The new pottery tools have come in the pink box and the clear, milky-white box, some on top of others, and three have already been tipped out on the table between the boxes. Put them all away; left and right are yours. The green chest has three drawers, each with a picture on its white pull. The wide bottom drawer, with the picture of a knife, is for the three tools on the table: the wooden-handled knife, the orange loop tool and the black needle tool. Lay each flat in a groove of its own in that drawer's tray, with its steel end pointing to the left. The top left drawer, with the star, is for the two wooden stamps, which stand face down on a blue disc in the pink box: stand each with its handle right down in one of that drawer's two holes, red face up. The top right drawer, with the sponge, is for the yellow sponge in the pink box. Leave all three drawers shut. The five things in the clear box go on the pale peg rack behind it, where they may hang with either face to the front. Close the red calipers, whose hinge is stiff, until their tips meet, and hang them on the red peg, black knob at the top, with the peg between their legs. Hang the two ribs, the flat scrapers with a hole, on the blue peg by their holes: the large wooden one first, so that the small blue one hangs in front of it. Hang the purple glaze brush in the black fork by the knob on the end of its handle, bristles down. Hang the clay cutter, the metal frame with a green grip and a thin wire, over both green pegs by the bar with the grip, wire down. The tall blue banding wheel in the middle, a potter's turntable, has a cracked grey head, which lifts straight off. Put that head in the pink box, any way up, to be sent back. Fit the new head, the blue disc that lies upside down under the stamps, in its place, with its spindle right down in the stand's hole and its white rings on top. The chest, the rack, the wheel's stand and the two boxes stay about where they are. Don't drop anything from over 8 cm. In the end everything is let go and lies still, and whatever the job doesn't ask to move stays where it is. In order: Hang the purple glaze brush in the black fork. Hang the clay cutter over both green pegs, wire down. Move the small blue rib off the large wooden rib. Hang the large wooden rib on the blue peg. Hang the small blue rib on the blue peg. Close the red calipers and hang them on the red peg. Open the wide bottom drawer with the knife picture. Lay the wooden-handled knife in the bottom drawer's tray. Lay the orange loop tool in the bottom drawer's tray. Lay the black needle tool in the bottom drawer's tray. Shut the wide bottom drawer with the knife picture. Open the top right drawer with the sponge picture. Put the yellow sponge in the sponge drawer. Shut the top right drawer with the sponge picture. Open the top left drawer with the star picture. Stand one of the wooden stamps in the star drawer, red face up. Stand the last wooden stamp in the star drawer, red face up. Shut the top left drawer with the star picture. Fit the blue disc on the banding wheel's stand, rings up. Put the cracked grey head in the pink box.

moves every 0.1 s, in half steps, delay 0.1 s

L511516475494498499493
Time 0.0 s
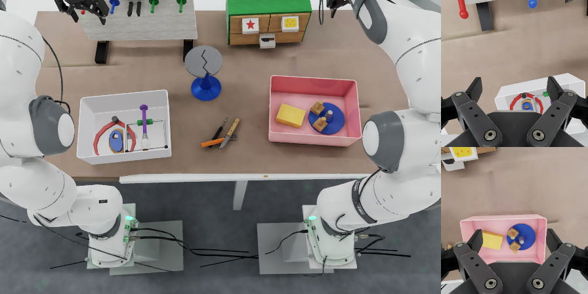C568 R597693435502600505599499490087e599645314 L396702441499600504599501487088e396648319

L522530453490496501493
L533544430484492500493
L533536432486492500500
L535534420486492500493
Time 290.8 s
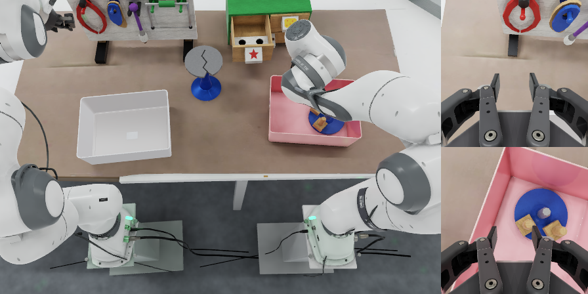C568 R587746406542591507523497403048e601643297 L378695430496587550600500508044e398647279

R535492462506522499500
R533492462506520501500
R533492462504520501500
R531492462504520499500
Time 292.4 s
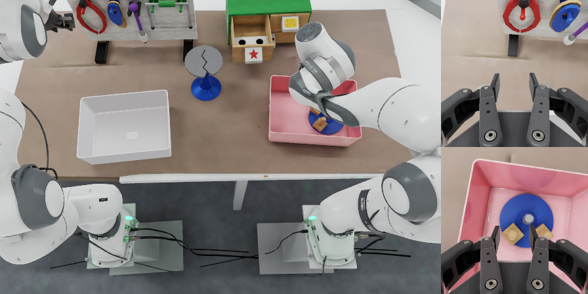C568 R594745399542591502507499400044e603643291 L378695430496587550600500508044e398647279

R501502506
R501502508
R501502508
R501502508
R501502508
R501502506
R499502506
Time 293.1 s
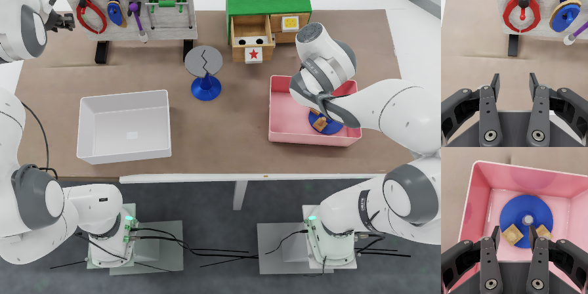C568 R595745399542591503507500400044e604643291 L378695430496587550600500508044e398647279

R499504506
R497504506
R497504506
R497502506
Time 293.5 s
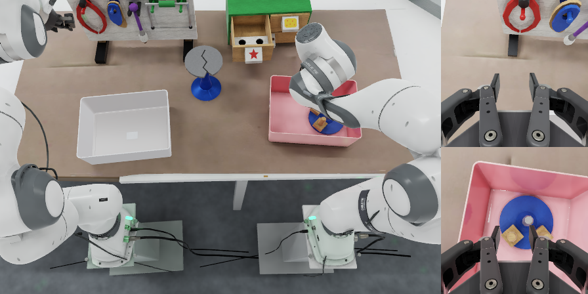C568 R595745399543590503507499400044e603643291 L378695430496587550600500508044e398647279

R497500506
R497498504
R498498502
hold
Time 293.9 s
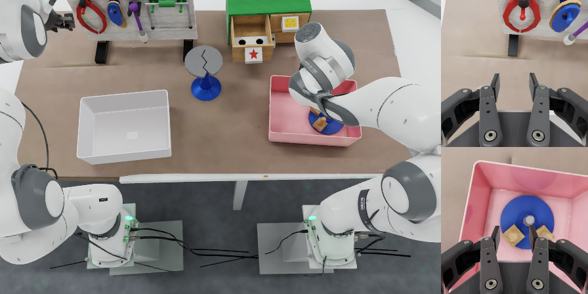C568 R595746400543590502507499400044e603643292 L378695430496587550600500508044e398647279

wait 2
R498526500500500502494
R498554502500500502494
R498554502502500502494
R500560502
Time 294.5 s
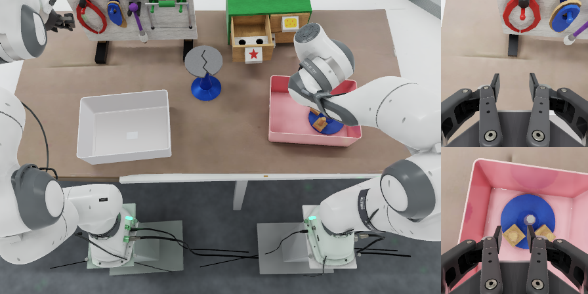C568 R594748400543590502507499400038e603643293 L378695430496587550600500508044e398647279

R502558500
R504552501
R504548501
R506544501
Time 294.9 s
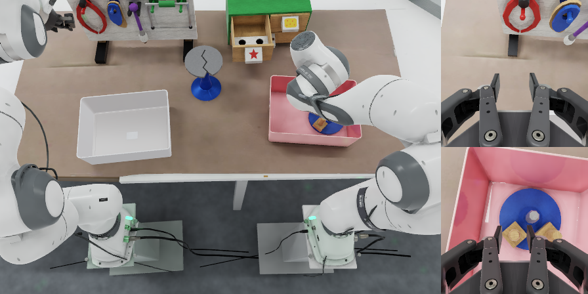C568 R593756400543590502507499400038e601643297 L378695430496587550600500508044e398647279

R506540501
R506530499
R508528499
R508524499
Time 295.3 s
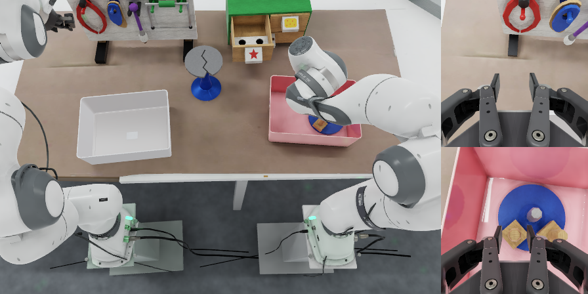C568 R593760400543590502507499400038e600643300 L378695430496587550600500508044e398647279

R508524501
R508526501
R508528501
R508526499
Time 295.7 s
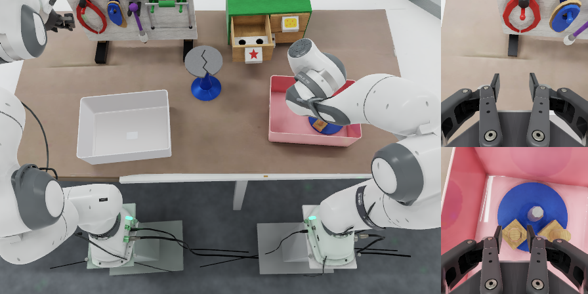C568 R593762400543590502507499400038e600643301 L378695430496587550600500508044e398647279

R508524499
R508518499
R508512499
R508508501
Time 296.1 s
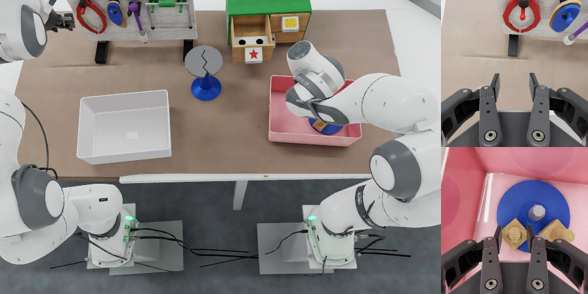C568 R593765400543590502507499400038e599643302 L378695430496587550600500508044e398647279

R508508501
R508506499502500502462
R506504497500498502462
R502502498500498500463
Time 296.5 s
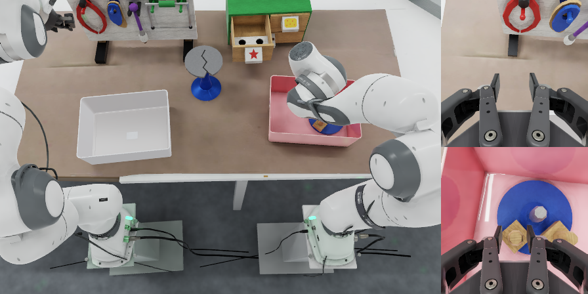C568 R594766401542591502507500400030e599643302 L378695430496587550600500508044e398647279

R500498498500498500478
R498498498500498500481
R498498498500498500481
R498498498500498500481
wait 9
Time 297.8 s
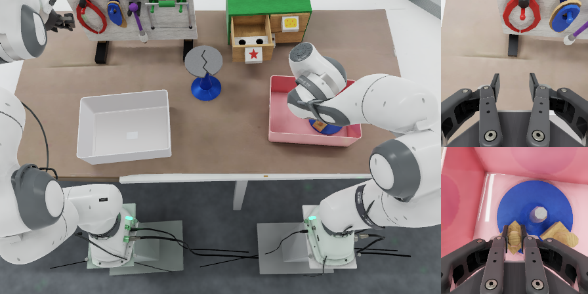C568 R594766401543590503508500400019e600643302 L378695430496587550600500508044e398647279

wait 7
R500468500
R500438502
R500410500
R498414498
R488410498497504506490
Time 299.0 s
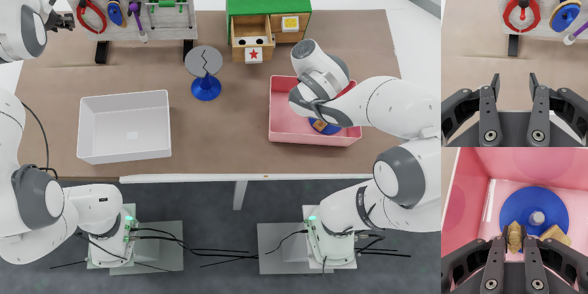C568 R595759401543590505509501400019e601643298 L378695430496587550600500508044e398647279

R478410499496504512490
R476422501494504511490
R463424507495506522490
R450428510494506529490
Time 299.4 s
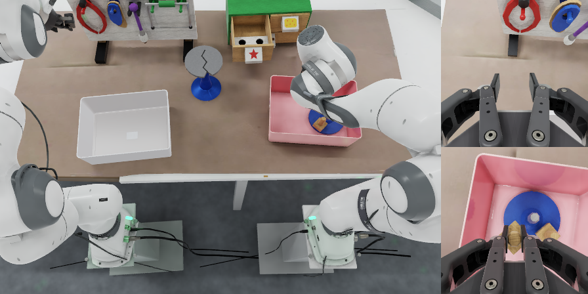C568 R593747401539592505508502400019e603643291 L378695430496587550600500508044e398647279

R435436516493508541490
R429440519492508547490
R423448520491508551490
R418452522493508554490
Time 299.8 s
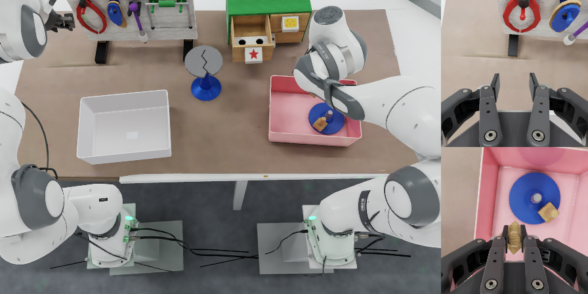C568 R585738404520598504505503400019e605644289 L378695430496587550600500508044e398647279

R421460518491508549490 L530498500503506490500
R425464518492506545490 L562494502507510481500
R431468517493506541490 L588492504510514471500
R431470517493506539490 L603488501510516467508
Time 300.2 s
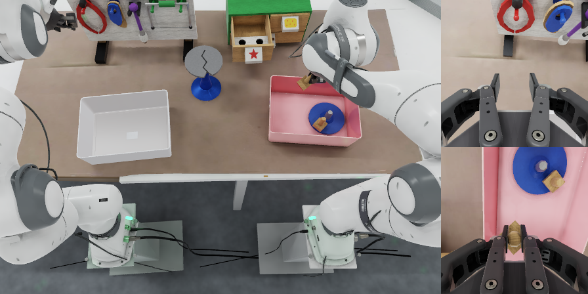C568 R576732407496600503501503400019e606644289 L382695431501586550600496506044e398647279

R433472519493504539490 L605488500512518467508
R433474521493504539490 L601490495512518467508
R432474523493504539490 L601492495515516466500
R432474525493504539490 L602494493513516465500
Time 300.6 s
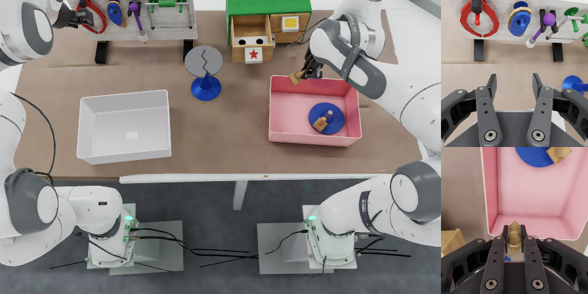C568 R568727408476597502498502400019e608644290 L397692432519583553598480496052e395647278

R432476529493504537490 L600496491513516465500
R431476531493504537490 L602496491513516465507
R431478533493506537490 L602494491513514465507
R431480537493506537490 L600494491512514467507
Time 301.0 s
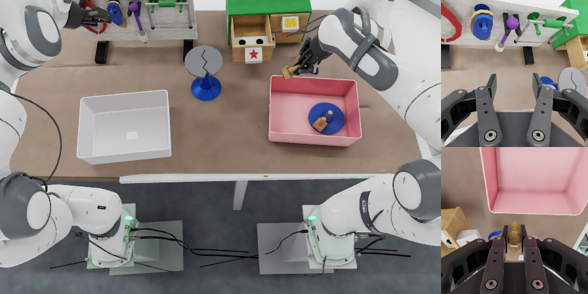C568 R561722409458591502495500400019e609644290 L412690433537575555592464486055e392647278

R432482539493504537490 L600494491512514467500
R432482541495504538490 L598494491513514465500
R432484541495504538490 L596494490513514465500
R432484543493504537490 L596496492513514465508
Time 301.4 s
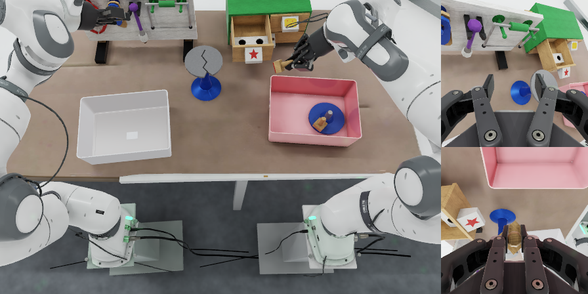C568 R553718411441581503493499400019e610644292 L428688433553564555584451477059e388647279

R430484541493504537490 L596496492510514467508
R432484541493504537490 L596496494510514467507
R432482541493504535490 L595498498510514467500
R432482541493504535490 L594500504510512469500
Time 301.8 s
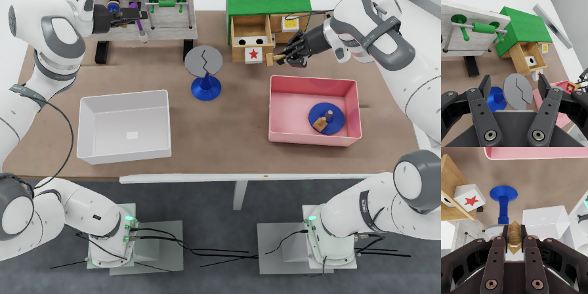C568 R545713414427568504491497400019e610644294 L443686431568550553571439466067e384647281

R432482541493504535490 L594504508508512469500
R430482539493504537490 L595504511508512471508
R430482539493504537490 L595502513508512471508
R433482537493502537490 L595498517508512471508
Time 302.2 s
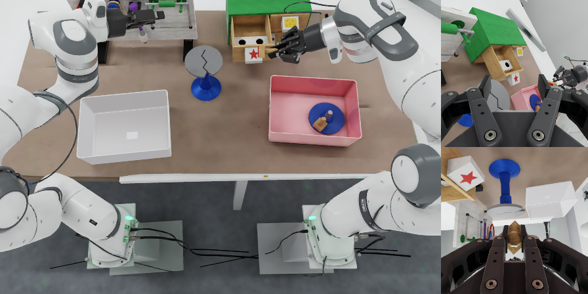C568 R538709417416553507489495401019e609644297 L458685430580535549557430457071e382647286

R431482533493502537490 L598494519508512471500
R431482531493500537490 L600492519508514469500
R433482532493500537490 L600492519508514469500
R429482533495500542490 L601500517508514473505
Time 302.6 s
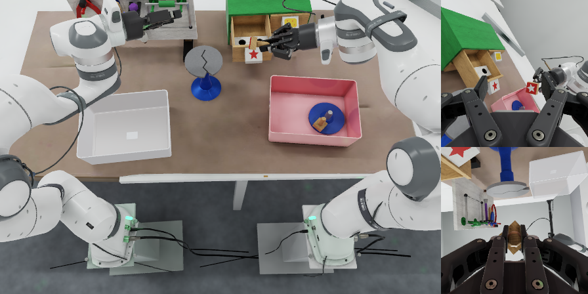C568 R530704420407537509487492401019e607643301 L472683430588519544542424450075e384646292

R425480534494502544490 L601508515507512477505
R433486532495500538490 L583510515504508482505
R429484533495500540490 L583522511502504488500
R423478534494502546490 L584528505501502492500
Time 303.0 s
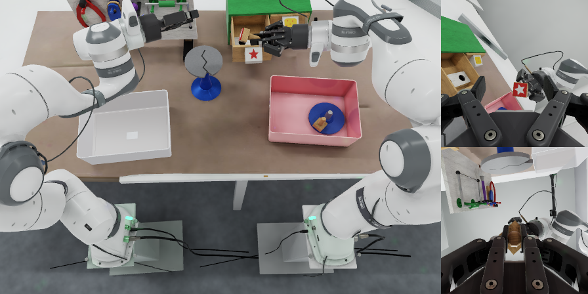C568 R521699423402515511487488402019e604644306 L487683431592506538528422444080e389645300

R438486530495500536490 L564524502
R454500524495498522490 L566530501
R471508520497498510490 L562532502
R480502517497498508490 L554530503
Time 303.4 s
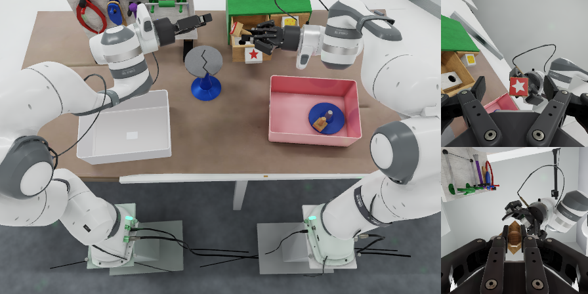C568 R516697425401502512487485402019e602644310 L496686429593504537526422443080e393645303

R480500517497498506490 L554532503
R480502515497498506490 L548530504
R480506515 L544528506
R484508514 L537526507
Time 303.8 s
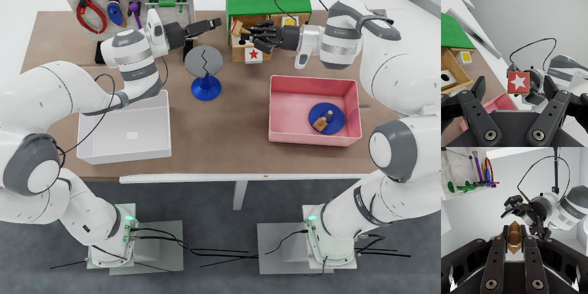C568 R515696425401500512488485402019e601644311 L502689428593503536525422443080e396645305

R489508511 L531524508498496502493
R495504505 L527522508498496502493
L527522508498496502493
R504496499 L527522508498496502500
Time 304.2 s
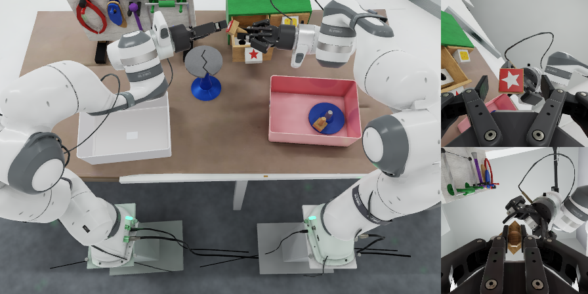C568 R513698427401500511489484402019e599645314 L505690427593503536525422442073e398645307

R504494497 L527522508497496504500
R505496495 L523522507497494504500
R503496494 L519518509497494504500
R503496494 L515516508498494502500
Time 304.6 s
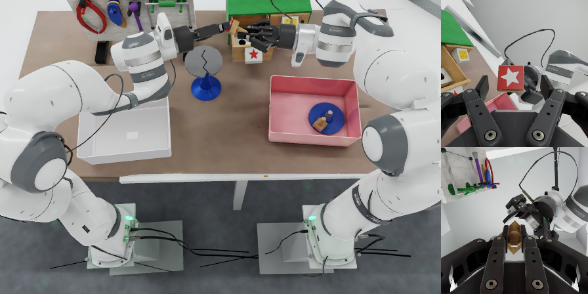C568 R513698427401500512489484402019e599645314 L507691427593503536525422442073e399645307

R503496494 L511514510
R503496494 L509514509
R503496494 L509516509
R503496494 L509516509
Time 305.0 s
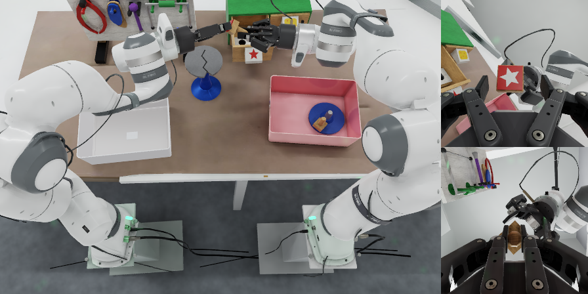C568 R513698427401500512489484402019e599645314 L508691427593503537525422443073e399645307

R503496494 L509514507
R503496494 L507510507
R503498494 L503504504
R503500494
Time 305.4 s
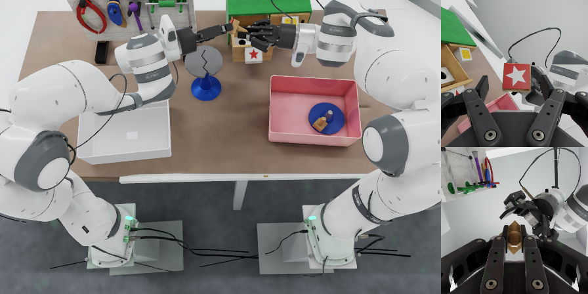C568 R513697427401500512489484402019e599645314 L509693428592504538527422444073e400645308

R501502496
R501504496
hold
hold
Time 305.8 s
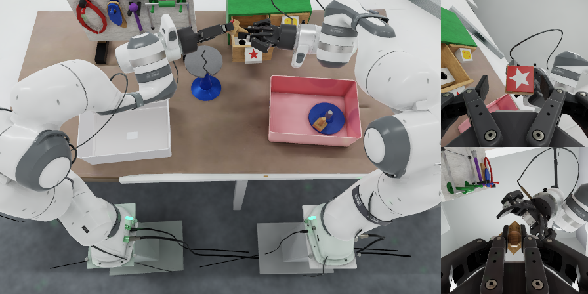C568 R513697426401499512489484402019e599645313 L509693429592504539527422444073e401646309

hold
hold
hold
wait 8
L498498498498502500460
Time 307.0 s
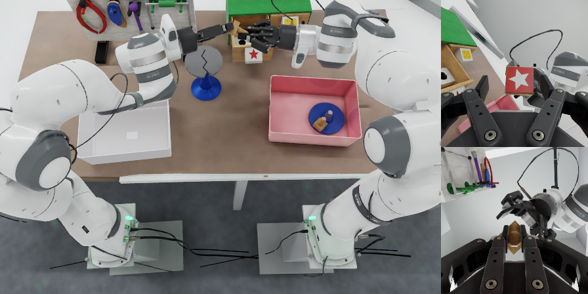C568 R513697426401499512489484402019e599645313 L509693429592504539527422444073e401646309

L498498498498502500460
L498500498498502500460
L498500498498502500460
R498496498 L496504499498500502462
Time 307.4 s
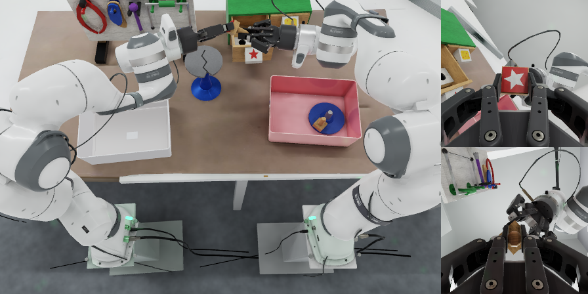C568 R514698427401500513488484402019e599645313 L509693428592504538527422443039e400646308

R498496498 L496506499498500502463
R498496498 L496506499498500502463
R498496498 L498506500
R498496498 L498506500
R498496498 L496506499
R498496498 L498506500
R498496498 L498506500
R498496498 L498506500
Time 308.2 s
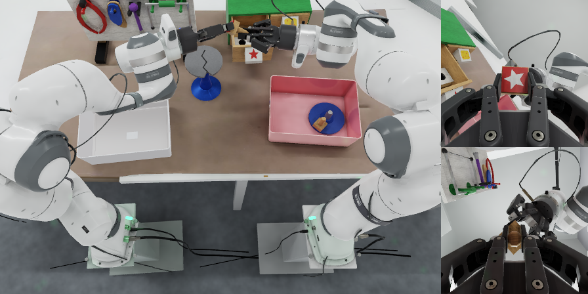C568 R514698427401500512488484402019e599645313 L509693428592504538526422444038e400645308

R498496498 L498506502
L498506502
L498506502
L498506502
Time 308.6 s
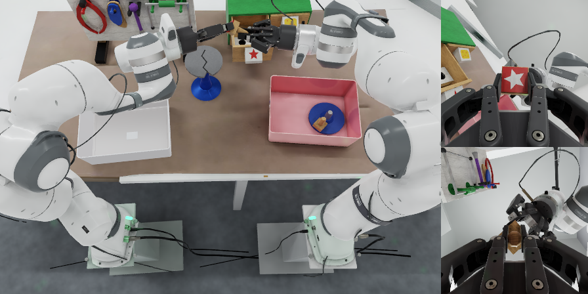C568 R513698427401500512488484402019e599645313 L509692428592504538526421444038e400645308

L498506502
L500506502
R500498500500498500527 L500506502
R500498500500498500527 L500506502
R500498500500498500527 L500506502
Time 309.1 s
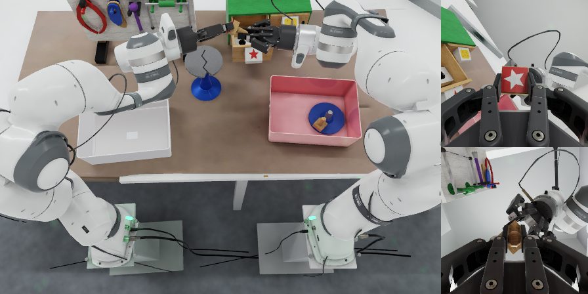C568 R513697426401499511489484402027e599645313 L509693428592505538527421445038e400645308

R501504504500500498519
R507514509499502496507 L508492499
R507518507497504496500 L510488497504504497490
R507518507 L512488498504504497490
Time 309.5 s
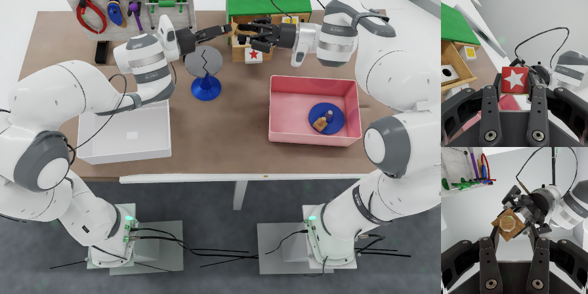C568 R513695426401498510490485402046e599645313 L508695429592506539529421446038e400645308

R503518506 L510488497504504497490
R501516504 L508490499
R500512502 L506492503
R498508502 L504496503
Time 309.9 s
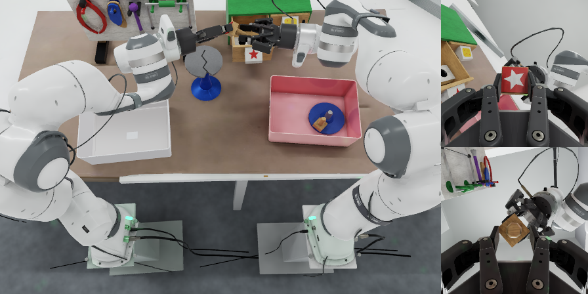C568 R514697426401499511489484402046e599645313 L509694428592505538527421445038e400645308

R498504502 L503498504
L501502504
L501502504
L501504504
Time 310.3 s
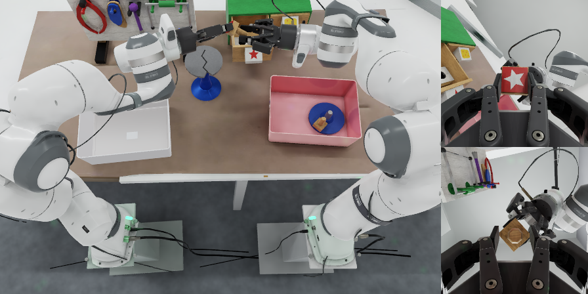C568 R514697427401500512488484402046e599645313 L509693428593504538526422444038e400645308

L501502504
L501502504
hold
hold
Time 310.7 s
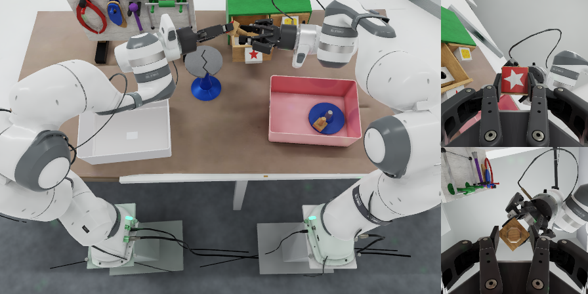C568 R514697427401500512488484402046e599645313 L509693428593504538527422444038e400646308

hold
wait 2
R529500496500500498500 L487496504
R558502491501500496500 L479494509502500502490
R582502487501500494500 L470492512501502504490
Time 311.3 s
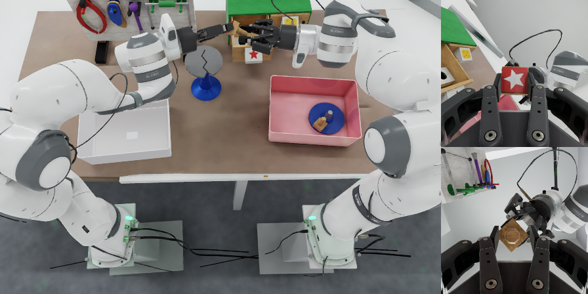C568 R514698426401501511489484402046e600644313 L509693429592504538527422444038e401646309

R598504475500498484500 L487500521508508515490
R601504455501496474500 L508510529511514526490
R595504440503494464500 L533520541513518536490
R588504433504494458500 L550528551515518540490
